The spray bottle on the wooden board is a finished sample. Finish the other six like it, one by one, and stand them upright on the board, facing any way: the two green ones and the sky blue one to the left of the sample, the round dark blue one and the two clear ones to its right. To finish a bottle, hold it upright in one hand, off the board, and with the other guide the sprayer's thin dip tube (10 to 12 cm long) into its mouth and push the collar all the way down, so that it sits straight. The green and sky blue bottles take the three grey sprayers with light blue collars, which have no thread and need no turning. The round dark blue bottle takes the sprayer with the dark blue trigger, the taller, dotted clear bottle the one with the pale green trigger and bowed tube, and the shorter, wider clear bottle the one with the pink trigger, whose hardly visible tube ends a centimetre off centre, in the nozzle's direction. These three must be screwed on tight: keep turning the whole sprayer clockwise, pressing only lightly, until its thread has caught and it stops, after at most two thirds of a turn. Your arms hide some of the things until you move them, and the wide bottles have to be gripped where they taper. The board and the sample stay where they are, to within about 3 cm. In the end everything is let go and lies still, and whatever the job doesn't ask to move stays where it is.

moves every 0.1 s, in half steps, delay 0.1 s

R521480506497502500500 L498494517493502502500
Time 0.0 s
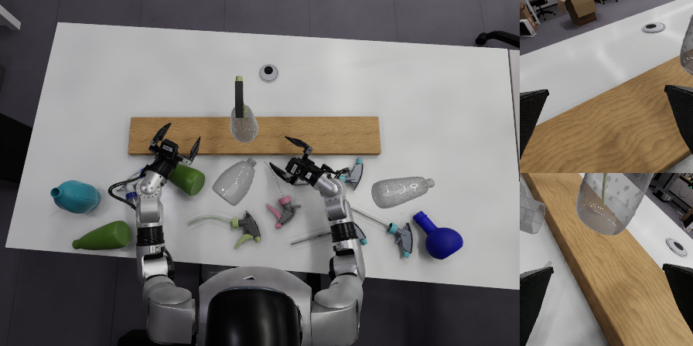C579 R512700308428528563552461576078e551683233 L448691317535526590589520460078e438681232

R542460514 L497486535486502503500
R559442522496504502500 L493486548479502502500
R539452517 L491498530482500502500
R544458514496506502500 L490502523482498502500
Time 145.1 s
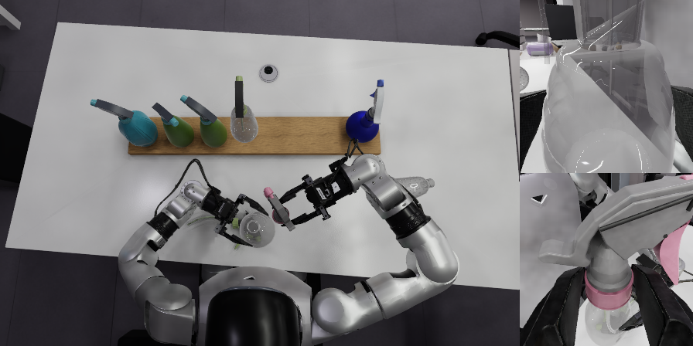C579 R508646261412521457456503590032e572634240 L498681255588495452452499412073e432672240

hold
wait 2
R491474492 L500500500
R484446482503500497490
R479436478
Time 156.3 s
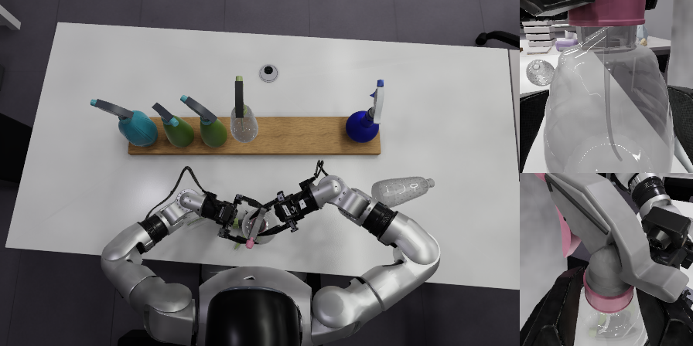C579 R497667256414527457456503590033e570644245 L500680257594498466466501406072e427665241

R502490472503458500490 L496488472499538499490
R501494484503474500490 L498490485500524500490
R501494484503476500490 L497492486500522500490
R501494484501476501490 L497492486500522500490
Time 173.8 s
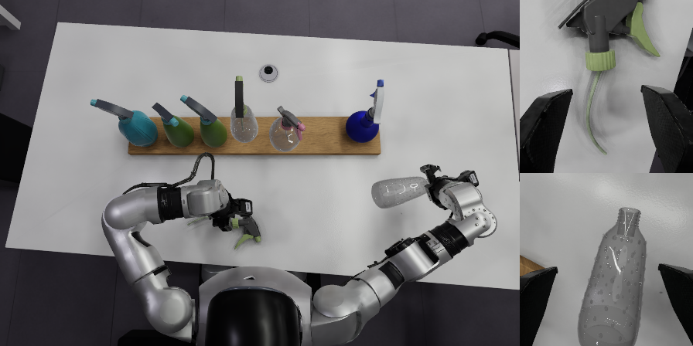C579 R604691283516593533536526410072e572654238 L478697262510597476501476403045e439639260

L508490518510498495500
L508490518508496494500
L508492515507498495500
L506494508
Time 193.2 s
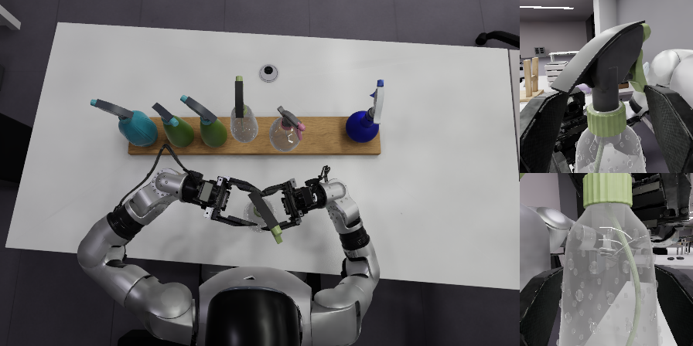C579 R499653263410464474470504595057e557679233 L498637264595484474474503404049e422651243

R499504501 L506530500495500512500
R499504501 L504526498493500510500
R499500501 L490524502495502509500
L475522504496502507500
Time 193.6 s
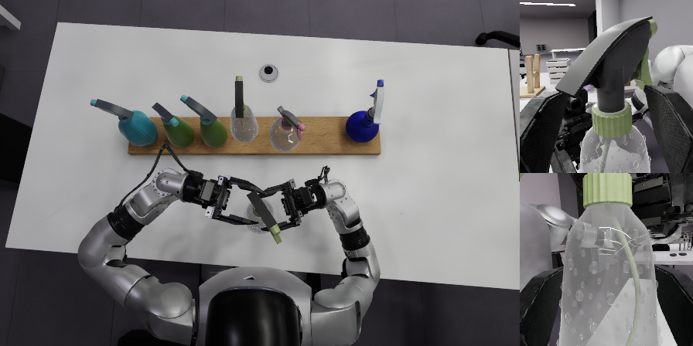C579 R499655262410466473469506595057e557679233 L499638264596485475475502403049e422651243

R501492501 L459518509497502506500
R503492500 L455514513
R514500521503516500490 L452506510
R527508541504532496490e521490486 L451500509
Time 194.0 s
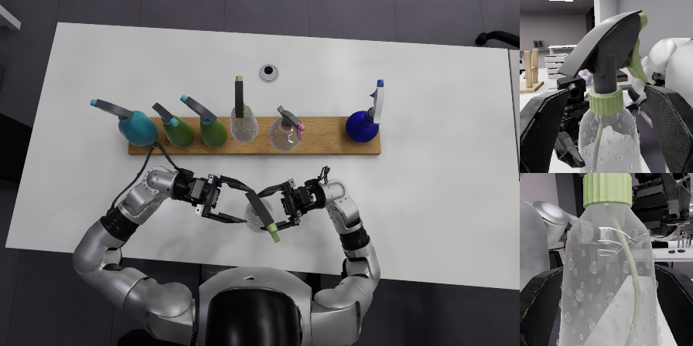C579 R498656263409467475471507596057e558679232 L493640265596487474474501404049e421650240

R539516561503544494490e523490481 L448492506
R543518565504546496490 L446488505
R549518567504546498490 L465492503
R552522567506548497490 L482498502
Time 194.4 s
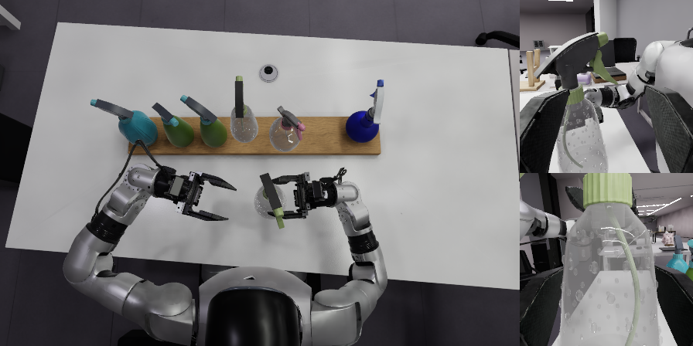C579 R505659272405470497495507600057e560678229 L485639266596488474474502404049e419647237

R556524569504548498490 L494504500
R558524567504548498490 L494506503
R540516545503532500490 L494504503
R540516542501532499490 L496504504
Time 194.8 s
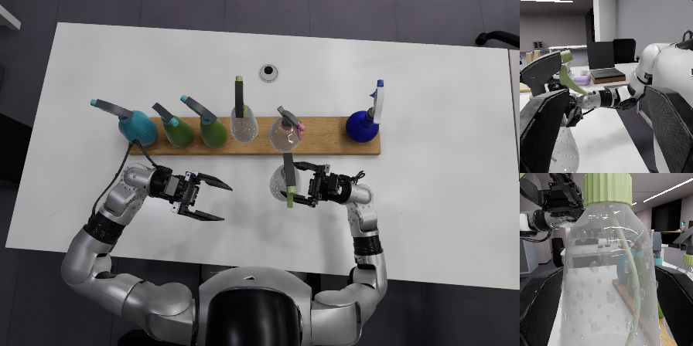C579 R514663283407471522522506597057e560679226 L484638266595487473473502404049e418647237

R546518548503536500490 L499504501
R538514538501530499490
R541514541504532498490
R547518546503536497490
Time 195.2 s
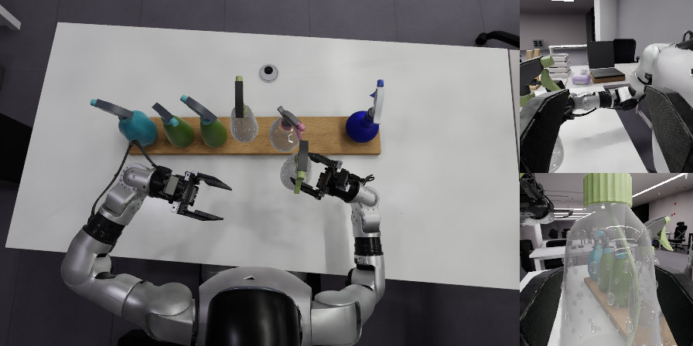C579 R521666290413471539539506592057e559680225 L483639266596487474474500404049e418647236

R559522560503546497490
R560524561503548497490
R556520563504548498490
R553518566504548498490
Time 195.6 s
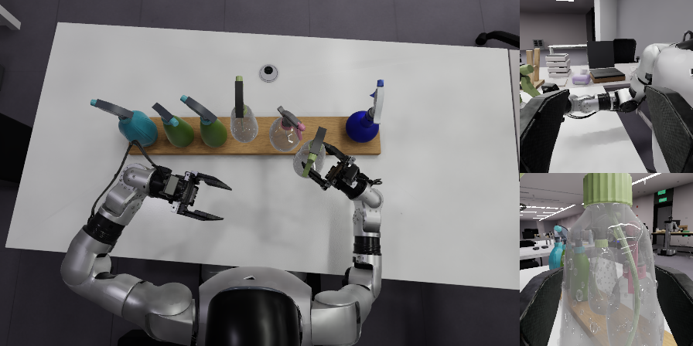C579 R530670299426471560561506579057e557681226 L483639266596487474474500404049e418647236

R546516568504546498490
R541518568503546497490
R524512544503530497490
R517514538501528496490
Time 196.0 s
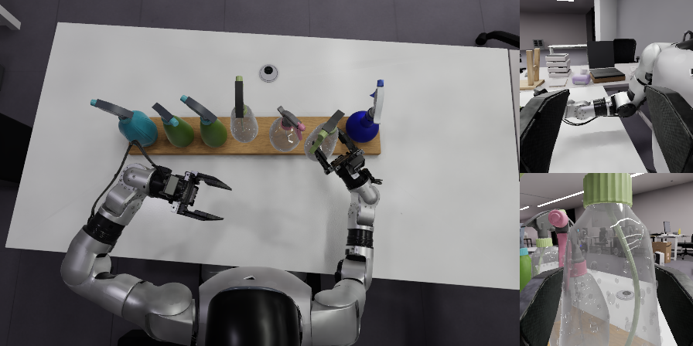C579 R538673310445470578580506559057e553683230 L483639266596487474474500404049e418647236

R514512538503528497490
R510512539503528497490
R505516527503518497490
R501518514501508496490
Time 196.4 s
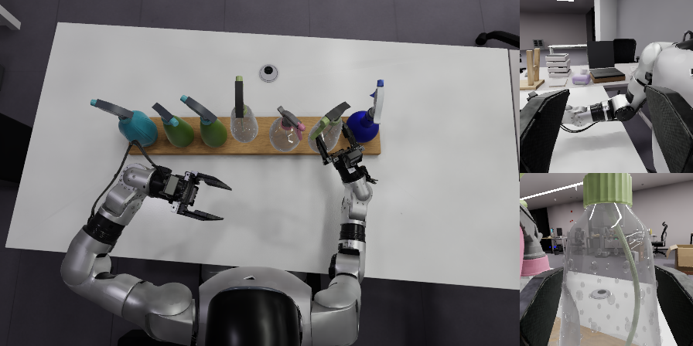C579 R541676316459470586589506545057e550683233 L483639266596487474474500404049e418647236

R497518509 Le500510500
R496514507503502497490 Le500510500
R493512507
R490504505
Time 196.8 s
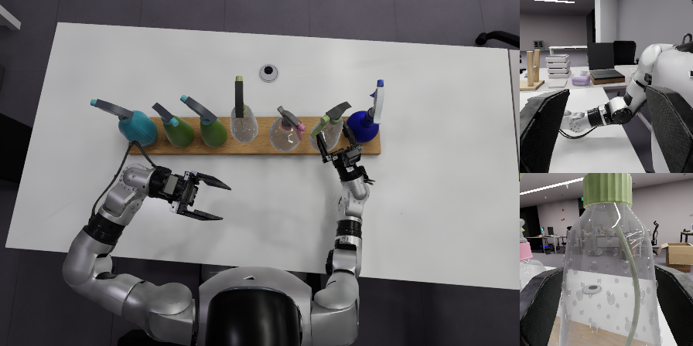C579 R542680318463471588591506541057e548683235 L483638266596486474474499404049e418648236

R490504502
R489506500
R487508502
R487506502
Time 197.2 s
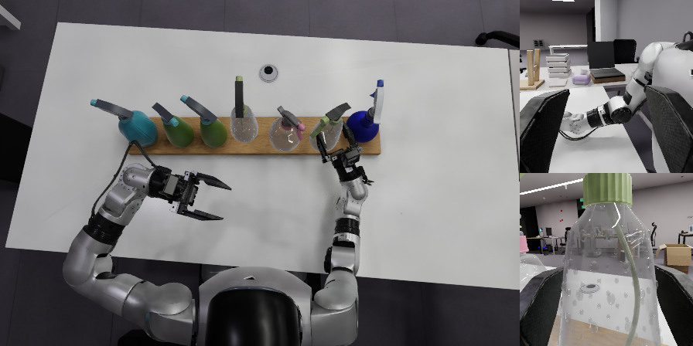C579 R543682318463469588592505540057e547683237 L483639266596487474474500403049e418648236

R489504500
R489504500
R489504500
R489504500
R489504500
R490504502
R492504500
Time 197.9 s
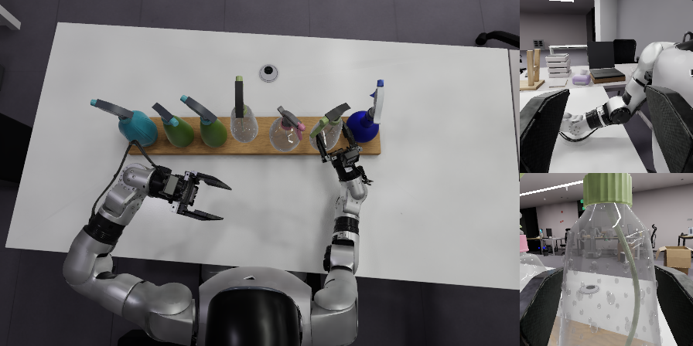C579 R542682318463469588592504540057e547682238 L483638266596487474474500404049e418648236

R494504500
R496504499
R497504500
R497502500
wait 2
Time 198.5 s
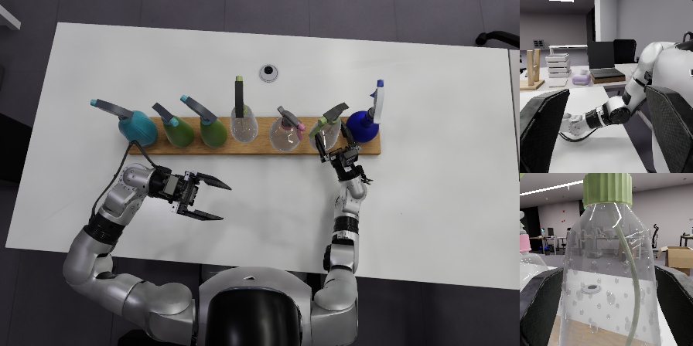C579 R542682319462469587591504541057e547682238 L483638266596487474474500404049e418648236

hold
hold
R500502500500500500521
R500502500500500500521
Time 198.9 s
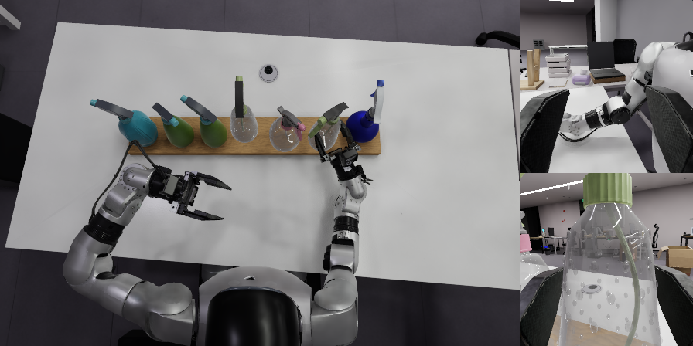C579 R541682319462469587591504541058e547682238 L483638266596487474474500404049e418648236

R501502499500500500518
R508486500506504500500
R508484500506504500500
R507488501
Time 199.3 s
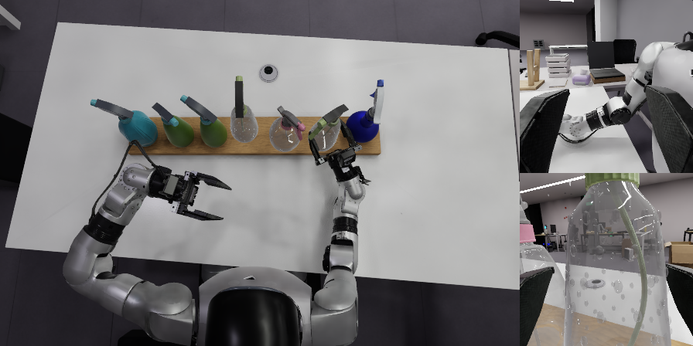C579 R540683318461471587591505542077e547682238 L483638266596487474474500404049e418648236

R504494501
R511492485
R516488471
R519484453
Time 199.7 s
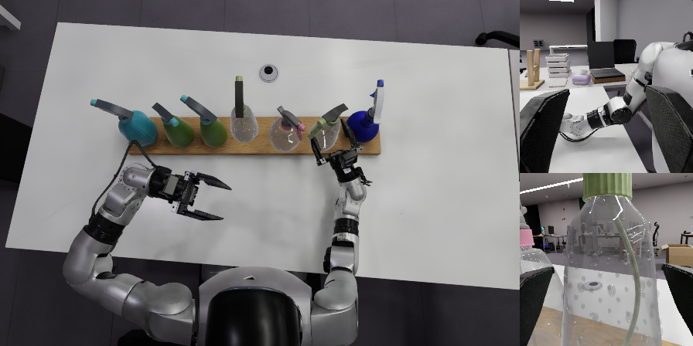C579 R542683317462471588591504541077e548683235 L483638266596487474474500404049e418648236

R521482448
R518482451
R510484471
R513486477
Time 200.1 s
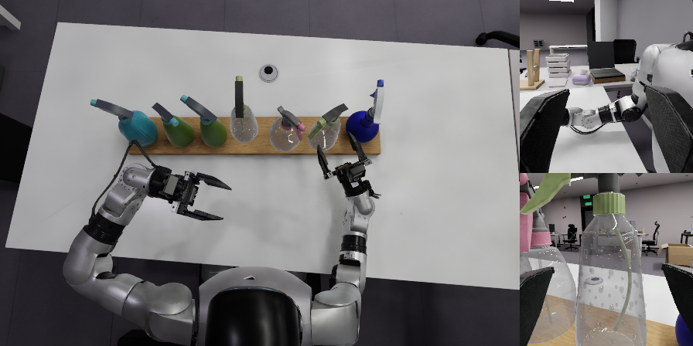C579 R545681308461471587591503542077e551685226 L483638266596487474474500404049e418648236

R515492478
R516494474
R515494478
R512494481
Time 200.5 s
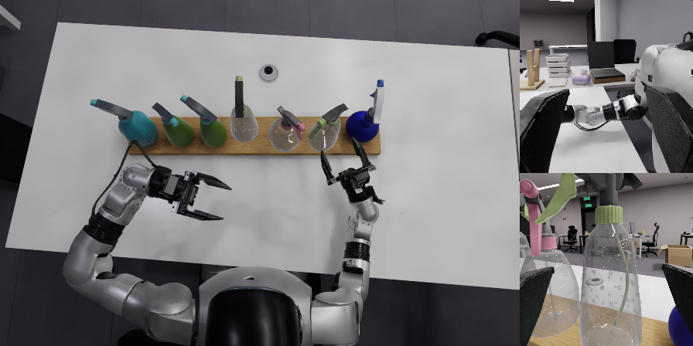C579 R547680304461470587591503542077e552685222 L483638266596487474474500404049e418648236

R511496483
R511496483
R512496484
R511496485
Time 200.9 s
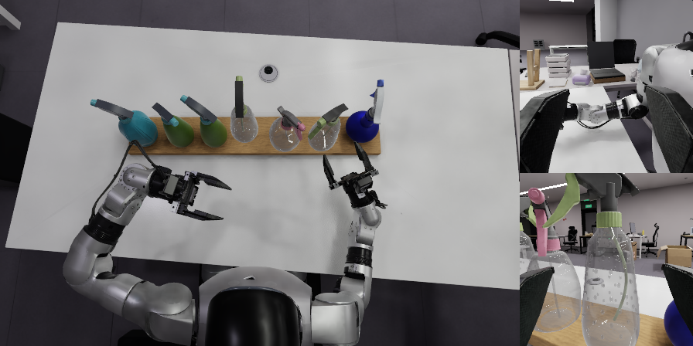C579 R548679302461470587591503542077e553685219 L483638266596487474474500404049e418648236

R508498491
R507500495
R507502498
R507502498
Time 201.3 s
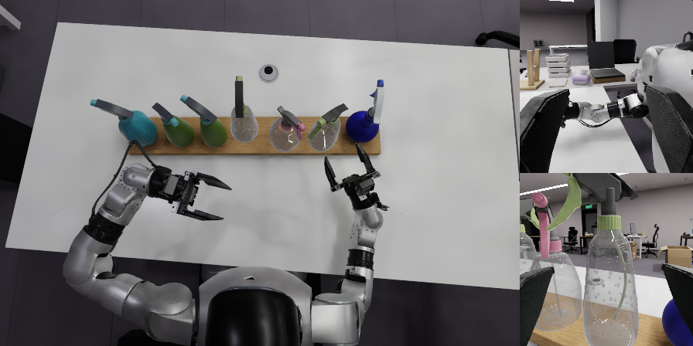C579 R548679301461470587591503542077e553685218 L483638266596487474474500404049e418648236

R507502498
R504502498
hold
hold
hold
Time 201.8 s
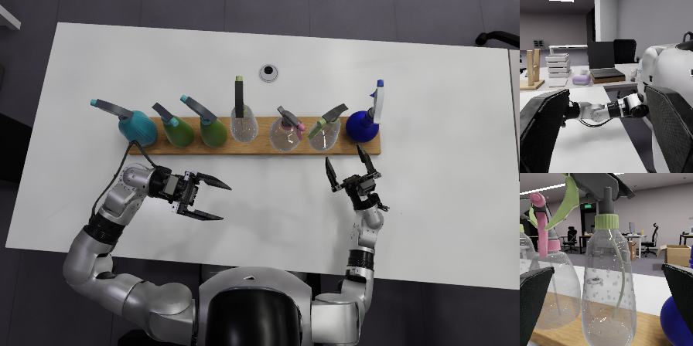C579 R549679300462470587591504541077e554685218 L483638266596487474474500404049e418648236

hold
hold
hold
hold
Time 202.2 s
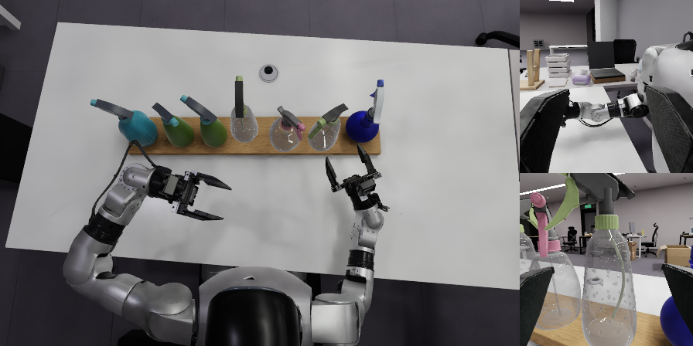C579 R549679300462470587591504541077e554685217 L483638266596487474474500404049e418648236

hold
hold
hold
hold
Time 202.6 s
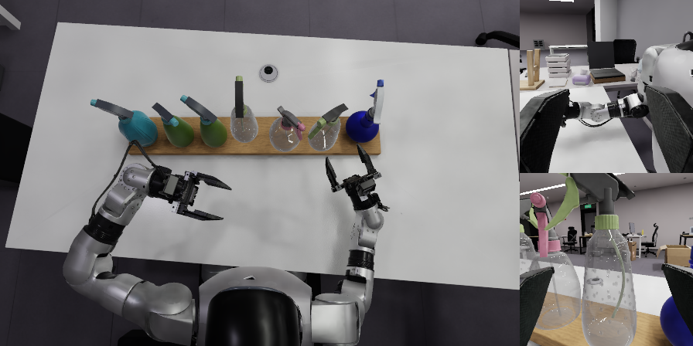C579 R549679300462470587591504541077e554685217 L483638266596487474474500404049e418648236

hold
hold
hold
hold
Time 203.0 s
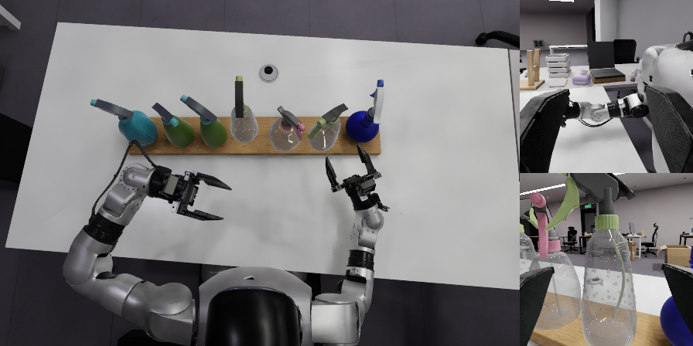C579 R549679300462470587591504541077e554685217 L483638266596487474474500404049e418648236

done
